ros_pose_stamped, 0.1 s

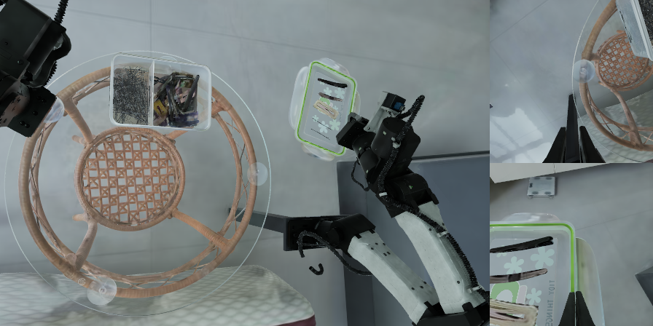R 279 -404 224, 69 -24 -68, -29 -96 5, 2. L 252 260 258, 14 -8 -99, -49 -87 0, 14. Camera 142 202 898, 3 -44 -90, 1 -90 44
right_pose: {position: {x: 0.2789, y: -0.4042, z: 0.2240}, orientation: {x: 0.909, y: -0.124, z: 0.390, w: 0.081}}
right_gripper: {position: 0.0015}
left_pose: {position: {x: 0.2521, y: 0.2596, z: 0.2580}, orientation: {x: 0.965, y: -0.250, z: 0.080, w: 0.019}}
left_gripper: {position: 0.0135}

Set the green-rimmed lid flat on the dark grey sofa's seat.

right_pose: {position: {x: 0.3235, y: -0.4512, z: 0.2439}, orientation: {x: 0.885, y: -0.162, z: 0.429, w: 0.073}}
right_gripper: {position: 0.0000}
left_pose: {position: {x: 0.2521, y: 0.2596, z: 0.2580}, orientation: {x: 0.965, y: -0.250, z: 0.079, w: 0.019}}
left_gripper: {position: 0.0148}
